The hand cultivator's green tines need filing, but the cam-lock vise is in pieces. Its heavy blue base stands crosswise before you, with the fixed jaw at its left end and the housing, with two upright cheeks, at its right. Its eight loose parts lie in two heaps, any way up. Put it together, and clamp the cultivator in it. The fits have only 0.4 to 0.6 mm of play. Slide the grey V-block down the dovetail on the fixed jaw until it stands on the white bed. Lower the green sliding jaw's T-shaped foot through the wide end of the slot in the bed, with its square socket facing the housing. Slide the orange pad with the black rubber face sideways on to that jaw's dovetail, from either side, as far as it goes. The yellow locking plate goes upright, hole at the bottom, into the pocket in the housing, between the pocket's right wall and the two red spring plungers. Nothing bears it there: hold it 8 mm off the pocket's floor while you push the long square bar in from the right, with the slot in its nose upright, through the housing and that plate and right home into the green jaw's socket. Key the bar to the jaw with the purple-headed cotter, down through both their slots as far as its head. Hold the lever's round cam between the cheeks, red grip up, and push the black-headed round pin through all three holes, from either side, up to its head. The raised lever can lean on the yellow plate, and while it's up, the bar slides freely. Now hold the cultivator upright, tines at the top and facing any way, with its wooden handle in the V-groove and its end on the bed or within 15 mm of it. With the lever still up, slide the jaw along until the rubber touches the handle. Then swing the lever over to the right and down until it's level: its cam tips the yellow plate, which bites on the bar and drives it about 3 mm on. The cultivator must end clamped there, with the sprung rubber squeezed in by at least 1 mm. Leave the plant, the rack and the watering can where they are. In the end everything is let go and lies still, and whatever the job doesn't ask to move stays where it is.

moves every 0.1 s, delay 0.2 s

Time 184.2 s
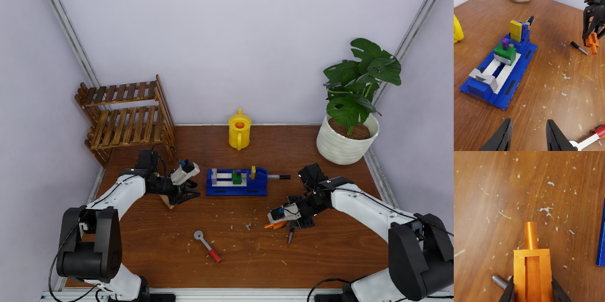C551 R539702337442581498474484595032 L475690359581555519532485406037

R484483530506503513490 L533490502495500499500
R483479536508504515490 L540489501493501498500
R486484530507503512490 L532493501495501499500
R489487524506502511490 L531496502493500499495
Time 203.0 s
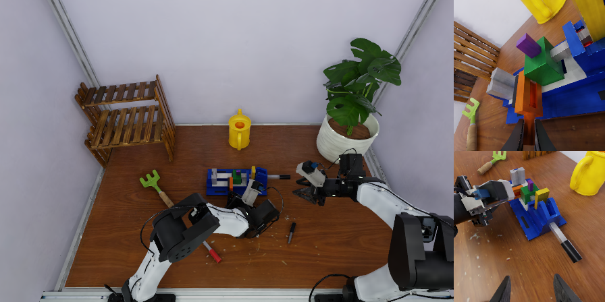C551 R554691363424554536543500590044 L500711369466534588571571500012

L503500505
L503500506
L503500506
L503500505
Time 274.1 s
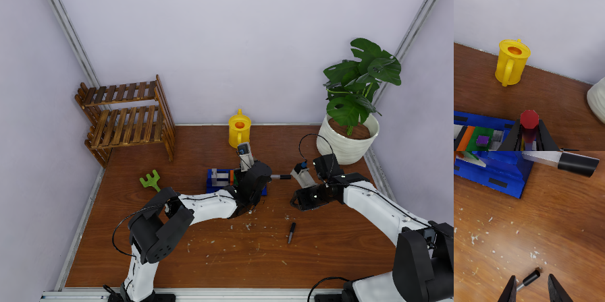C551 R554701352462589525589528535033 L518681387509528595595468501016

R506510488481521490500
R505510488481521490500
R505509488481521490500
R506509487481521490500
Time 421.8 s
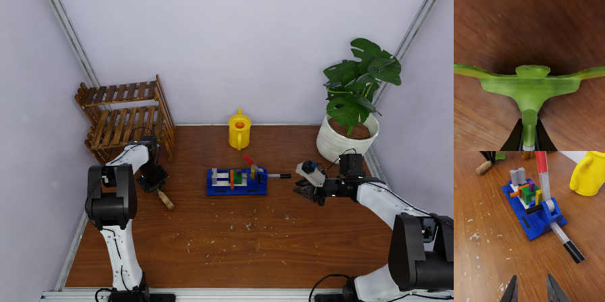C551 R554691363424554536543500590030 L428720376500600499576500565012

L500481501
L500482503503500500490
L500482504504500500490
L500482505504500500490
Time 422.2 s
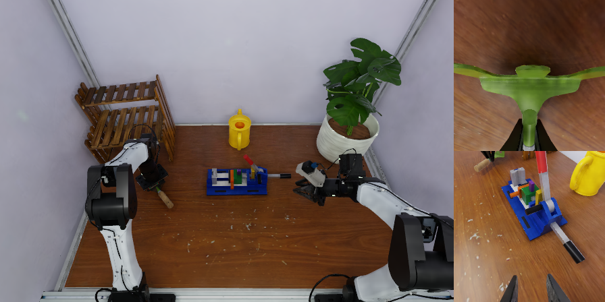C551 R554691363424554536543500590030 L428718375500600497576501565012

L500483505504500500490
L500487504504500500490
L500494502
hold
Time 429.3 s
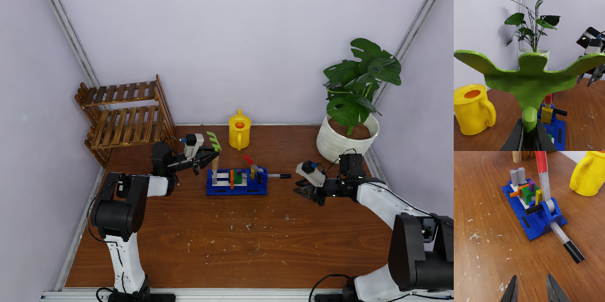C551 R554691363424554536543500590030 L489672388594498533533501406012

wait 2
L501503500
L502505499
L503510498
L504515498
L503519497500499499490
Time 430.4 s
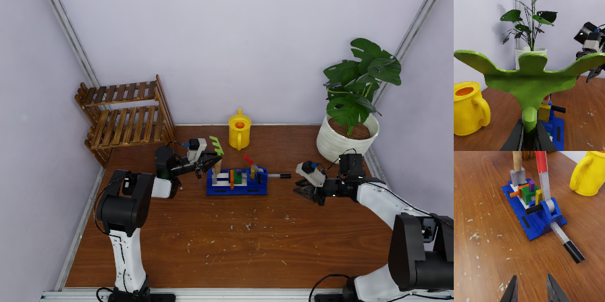C551 R554691363424554536543500590030 L492679387595497531531500405012

L498521499
L497521500498498501490
L497518500
L497515499
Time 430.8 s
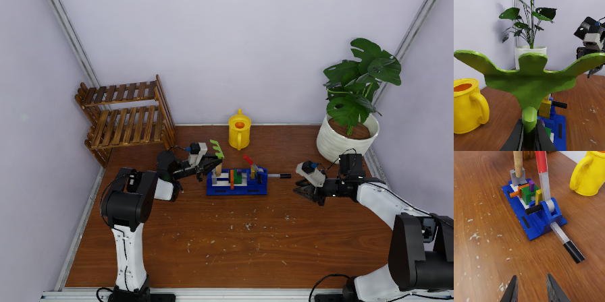C551 R554691363424554536543500590030 L492682387595496531531502405012

L497515499
L497512499
L497511499
L497510499
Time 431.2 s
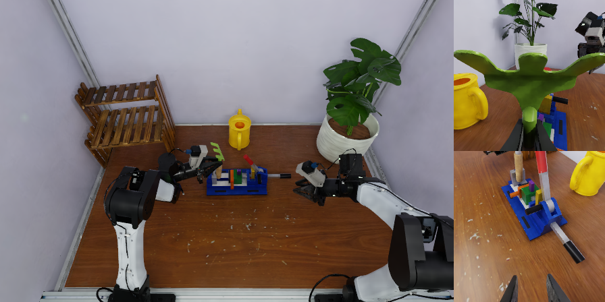C551 R554691363424554536543500590030 L492686387595496531531501405012

L497509499
L497508499
L497506499
L497506499
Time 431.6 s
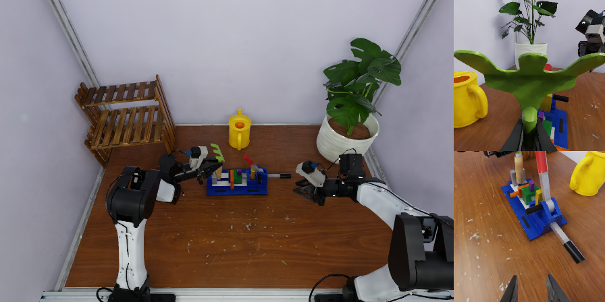C551 R554691363424554536543500590030 L492687387595496531531501405012

L497506499
L498506499
L499505499
L499505499
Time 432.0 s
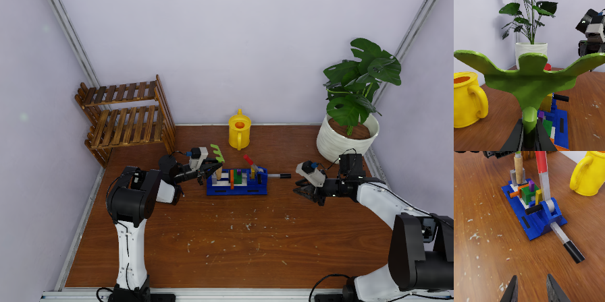C551 R554691363424554536543500590030 L492687386595496532532503405012

L500504499497500500490
L500504499
L500504499
L499503500
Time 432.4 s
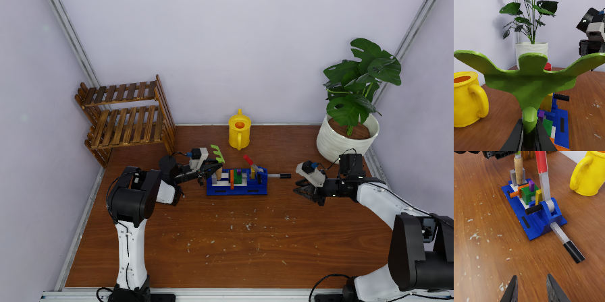C551 R554691363424554536543500590030 L492687386594496533533503406012

L499503500
L500503500
L500502500
L499502500
L499502500
L500502500
L500502500
L500502500
L500502499
R501504506500500502500 L499502500499501500509
R502508512500501504500 L499503500499501499500
R505517523500503509500 L498504500499501498500
R506521531500504513500 L498500501502500496500
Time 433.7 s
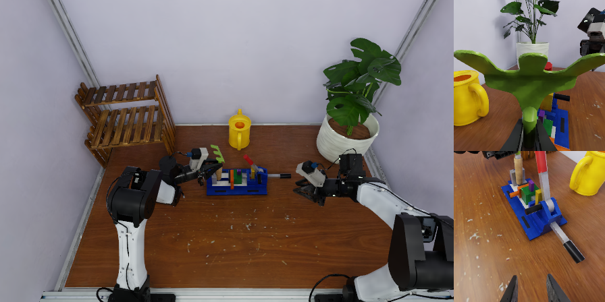C551 R554692363424554536543500590030 L492688386594497533533501405013

R505517530501504513500 L498494502505499496500
R504516532502504514500 L498495501506500496500
R504512533504503515500 L498496502506500497500
R504513533504503515500 L499496502507500497500
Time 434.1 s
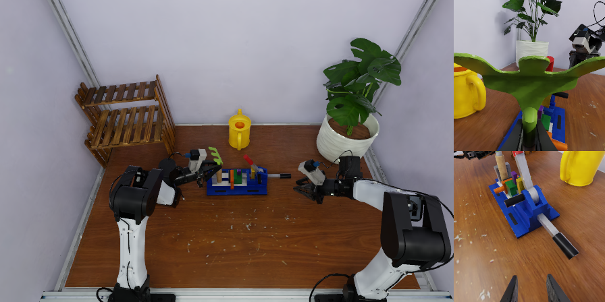C551 R558702372421548539548508587030 L491690386594495532532495405013

R503505525504502511500 L499496502506499498500
R501498524506501510500 L499497502506499498500
R501494524507501509500 L499498502505499499500
R502499524505501509500 L499498503505499499500
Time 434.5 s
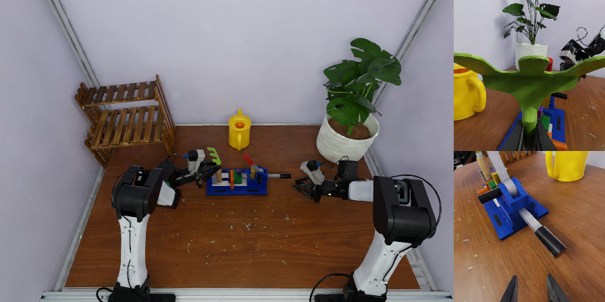C551 R559709378418540542550514585030 L490690386595492532531496405013

R503501520503501508500 L499498503505499499500
R502499518503501507500 L499498503505499499500
R501497515504501506500 L499498503505499500500
R501498514504500505495 L498499503505499500500
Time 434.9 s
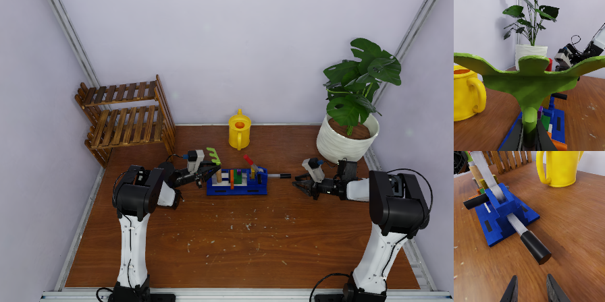C551 R560711382417534544551517584030 L490690386594491532531496405013

R501499513503500505495 L498499503504499500500
R502500513503500505495 L497499503504498500500
R501499511503500504495 L497499503503498500500
R501497509503500503495 L497500503503498500500
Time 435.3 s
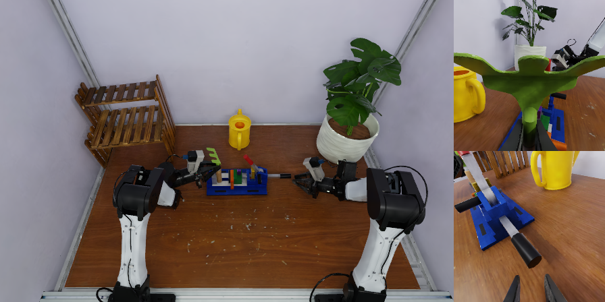C551 R561712385416531545552517584025 L490690386595491530530497405013

R500496507503499502495 L497500503503498500500
R500495506502499502495 L496500503503498500500
R500496506502499502495 L497500503503498500500
R500497505502499502495 L497500503503498500500
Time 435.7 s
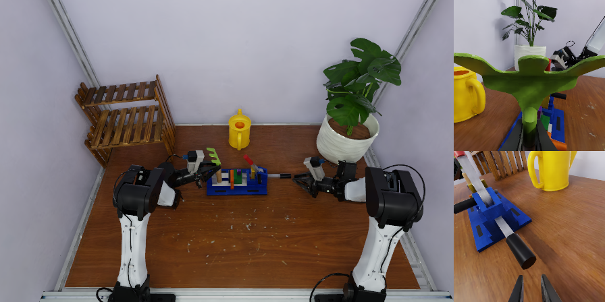C551 R561712386416530546552518584017 L490690386595491530530497405013

R500498504501499501495 L497500503502498500500
R499499502501500501495 L497500503
R499499501500500501495 L497500503
R499500500500500500495 L497500503
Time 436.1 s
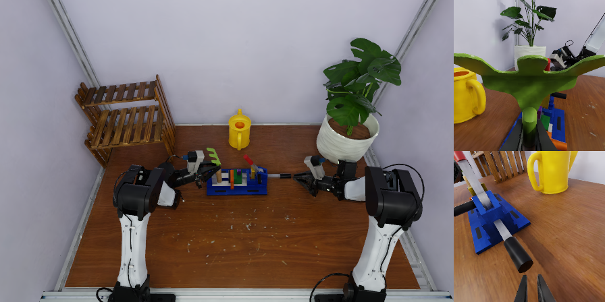C551 R561712387416528546551517584010 L490690386595490530530498405013

R499502499499500500495 L498500503
R500502499 L498500503
R500502499 L498500503
L498500502
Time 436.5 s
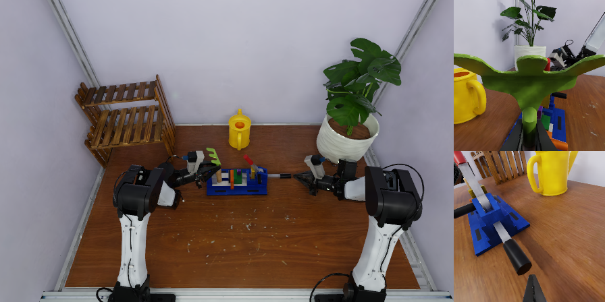C551 R561711388415527546551517584000 L490690386595490531531499405013

R500501499500500500509 L498500502
L498500502
L498500502
L499500501
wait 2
L502500498
L502500498
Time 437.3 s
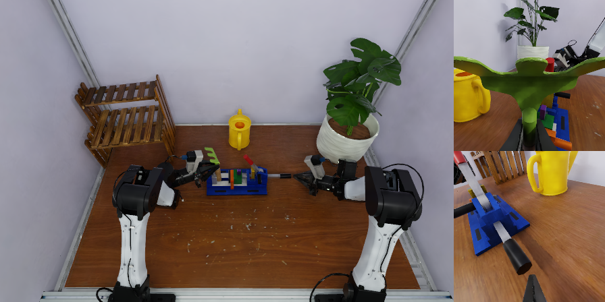C551 R561711387415527546551517584000 L489690387594490533533500405013

R498501499500500500506 L502500498
R496502499 L502500498
R493502499501500499500 L502500498
R491502499 L502500498
R490500499 L502500498
R490499499501499498500 L502500498
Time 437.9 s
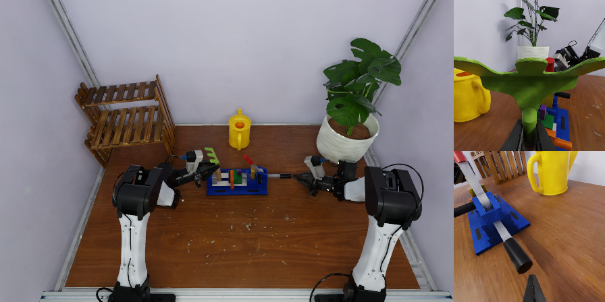C551 R561712387415527546551517584000 L489690387594490533533500405013

R491498500 L502500498
R491497500501499499500 L502500498
R488497500 L502500498
R486497499 L501500499
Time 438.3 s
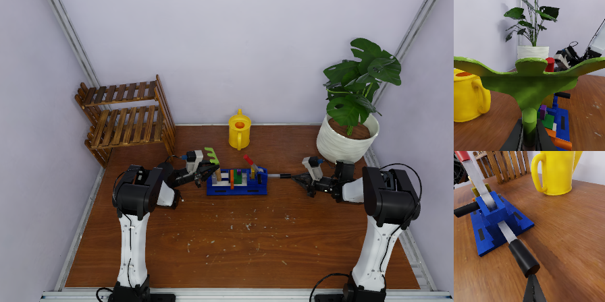C551 R559712386415527545550517585000 L489690387594490533533500405013

R486497499 L501500499
R486497499
R486497499
R488497499
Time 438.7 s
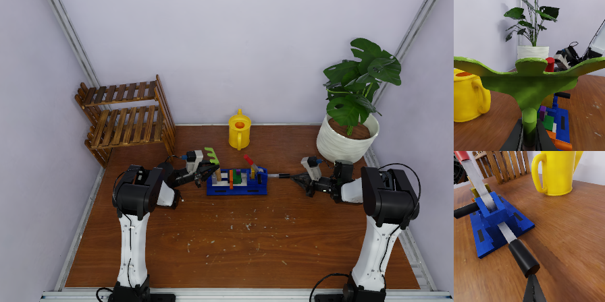C551 R558712386415527545551517585000 L489690387594490533533500405013

R490497499
R490497499
R490497499
R492497499
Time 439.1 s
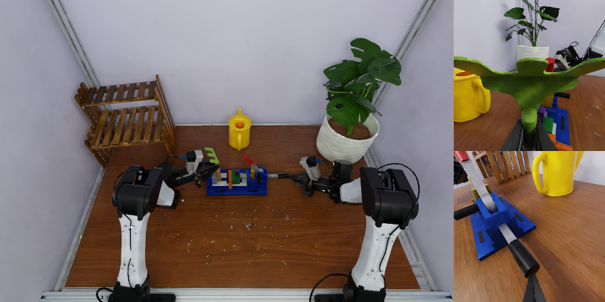C551 R557712386415527546551517585000 L489690387594490533533499405013

R496497499
R500497500
R501497500
R500496500
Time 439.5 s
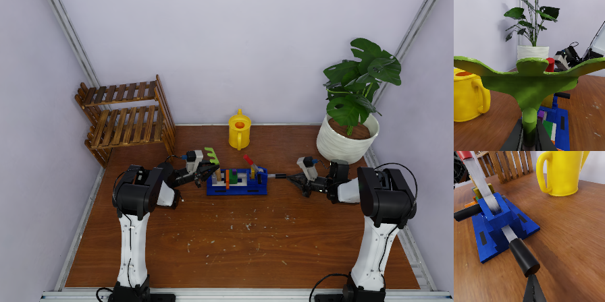C551 R554712386415527544550517585000 L489690387594490533533499405013

R500496501
R501496501
R501497501
R500497501
hold
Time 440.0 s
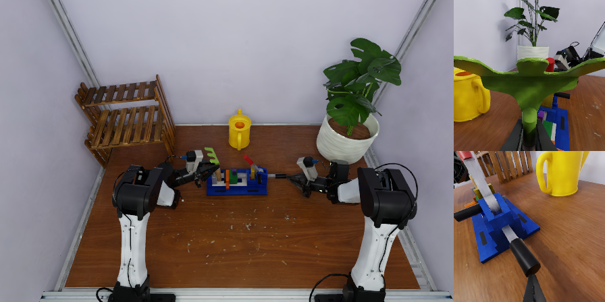C551 R554712386415527545550516585000 L489690387594490533533499405013

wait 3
R498499500
R496500500
R493500500
R491500500
R488500500
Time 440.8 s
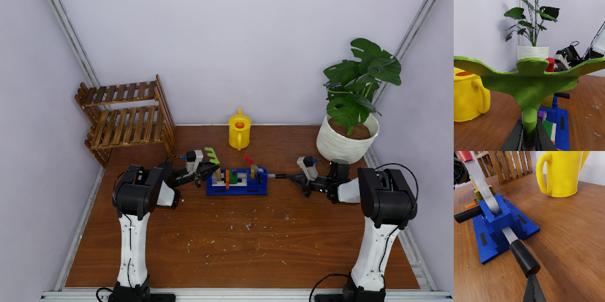C551 R554711386415527545550517585000 L489690387594490533533499405013

R489500500
R491501500
R493501500
R493501499
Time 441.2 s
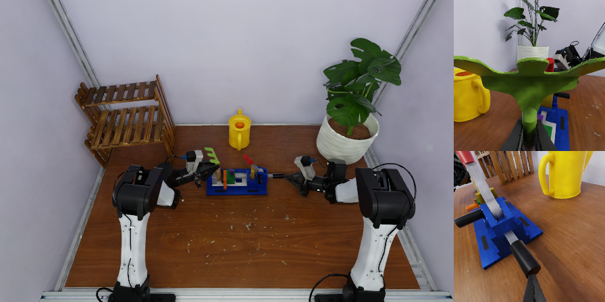C551 R552711386415527544550517585000 L489690387594490532533499405013

R493501499
R493501499
R494501499
R494501498
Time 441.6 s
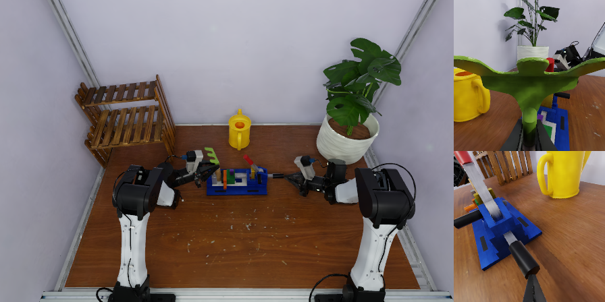C551 R552711386415527545551517584000 L489690387594490532533499405013

R494501498
R494501498
R494501498
R494501498
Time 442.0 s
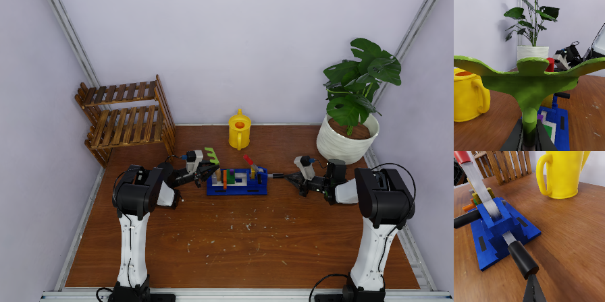C551 R552711387416528546552516584000 L489690387594490532532499405013

R494500497
R494500497
R494500497
R494500497 L501500500
R494500497
R493500496 L502500500
R492500496499497501500
R492500495499497501500 L502500500
R491500495499497501500
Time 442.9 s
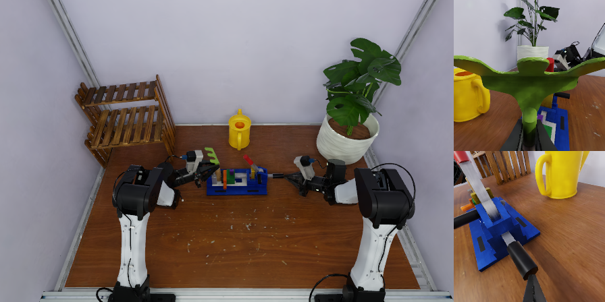C551 R552711387416528547552516584000 L489690387594490532532499405013

R491500495499497501500
R490500495500497501500
R490500495500497501500
R490500495500496501500
R491500495499496501500
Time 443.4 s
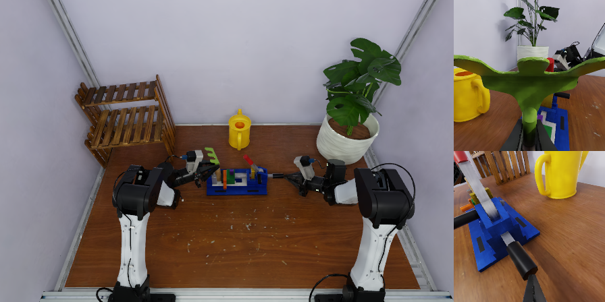C551 R552711387416528547553515584000 L489690387594490532532499405013

R491499495499496501500
R491500495499496501500
R491500495499496501500
R491500495499496501500
R491500495499496501500
R491500495499496501500
R491499495499496501500
R491499495499496501500
R491500495499496501500
R491500495499496501500
R494498494499496501500
R497497494499496501500
R503489494499496501500
R508481494499496501500
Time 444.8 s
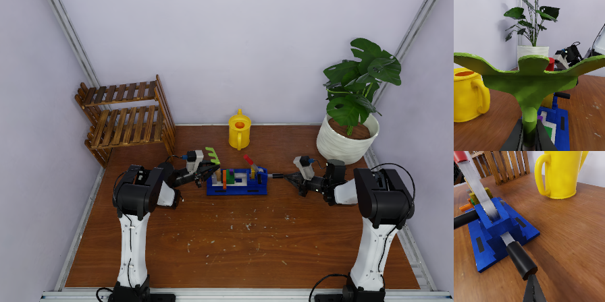C551 R552711387417528548553515584000 L489690387594490533533499405013

R510463497500496501500
R512448500500497502500
R514438503
R514436501497501500500
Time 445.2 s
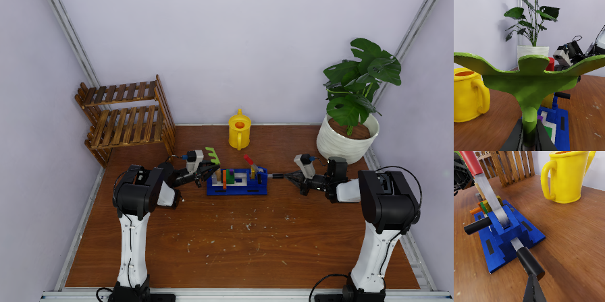C551 R551702386414527544549514586000 L489690387594490533533499405013

R505450501492504497500
R496463503489507495500
R484485507485511492500
R478500512484515489500
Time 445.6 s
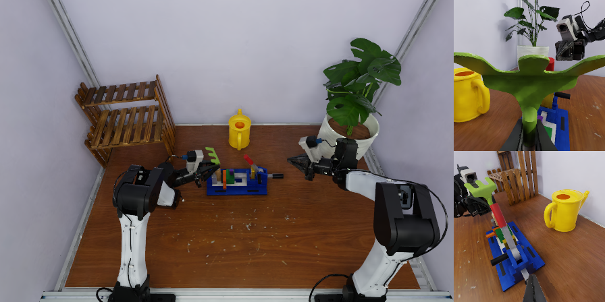C551 R549681386414525543547510588000 L489690387594490533533499405013

R482507516484518488500
R485506519487521487500
R486501520490523487500
R485499520492524486500
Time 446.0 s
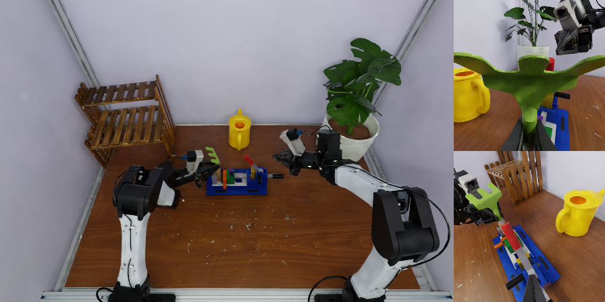C551 R535678386418537543551515585000 L489690387594490533533499405013

R485494517495525487500
R487490516497526488500
R490489514497527489500
R492484512499527490500
